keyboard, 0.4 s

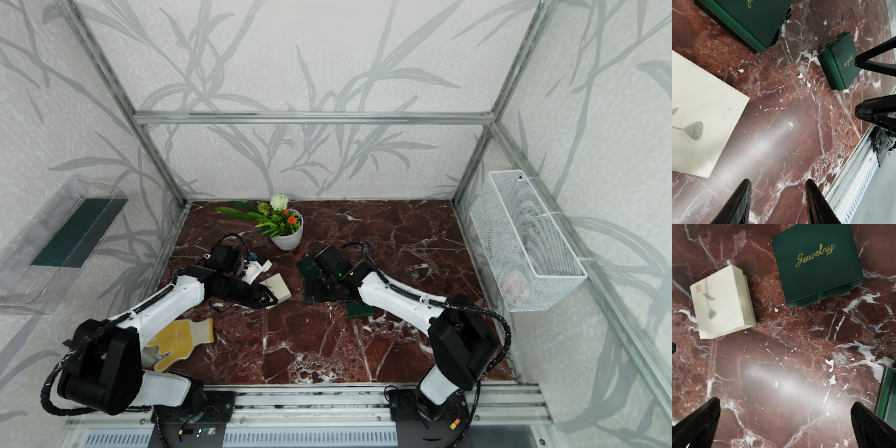R -42 794 386, -40 87 28, 90 33 27, 95. L -190 798 365, 67 74 10, 70 -59 -40, 39. Camera 905, 0 77 63, 100 0 0

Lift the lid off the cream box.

R> a42 f2 w16 i3 q3 l3 L> a32 f13 w11 k4 q6 l3 x11
